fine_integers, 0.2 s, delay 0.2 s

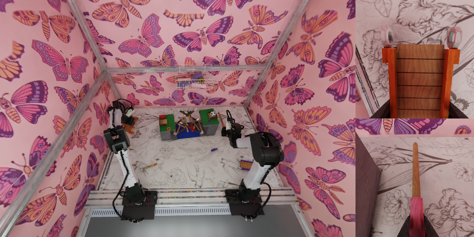R 465 -299 51, 86 3 -50, 3 -100 -1, 16. L 519 460 64, 30 -11 -95, -32 -95 1, 62. Camera -121 73 886, 64 0 -77, -2 -100 -1
46485,-29908,5063,-27066,-263,-15529,1630,51917,45991,6388,30023,-4965,4900,6167

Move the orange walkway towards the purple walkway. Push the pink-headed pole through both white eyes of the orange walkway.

46723,-30128,5507,-26944,-167,-15735,0,51914,45793,6542,30022,-4961,4885,2140
